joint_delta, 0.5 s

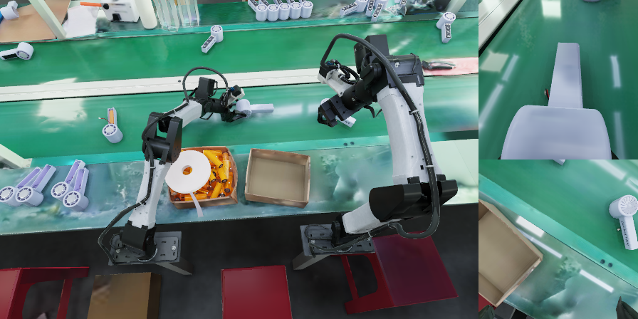R joints 3 86 104 -87 -9 -29, 303 -270 300, 35 17 -92, 55 -84 5, 92. L joints -19 155 120 -11 50 39, 546 -20 20, 17 -87 -46, -98 -18 -2, 59. Camera -151 3 899, 46 0 -89, -4 -100 -2

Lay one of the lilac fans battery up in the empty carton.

R554516504504479471500 L500423473468510536459
